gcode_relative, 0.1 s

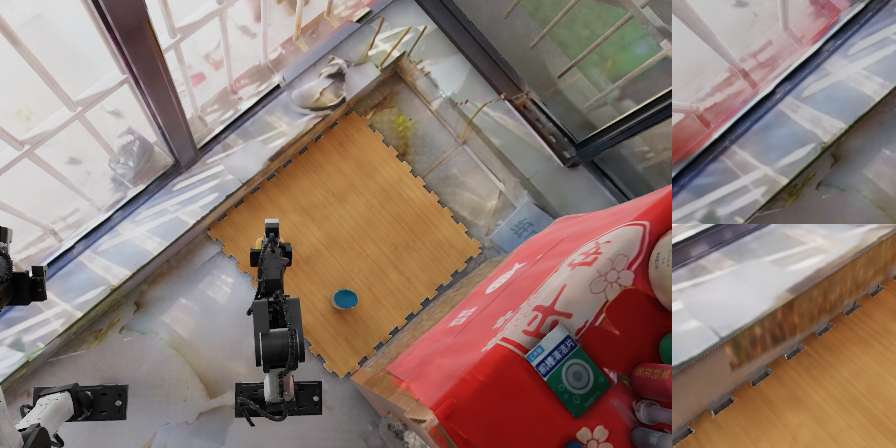R 412 -206 250, 88 2 -48, 2 -100 -1, 0. L 281 276 557, 47 1 -88, 0 -100 -1, 94. Camera 166 -190 1747, 17 -12 -98, -1 -99 12

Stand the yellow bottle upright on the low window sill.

T1 G91 G1 X0.4 Y0.1 Z1.6
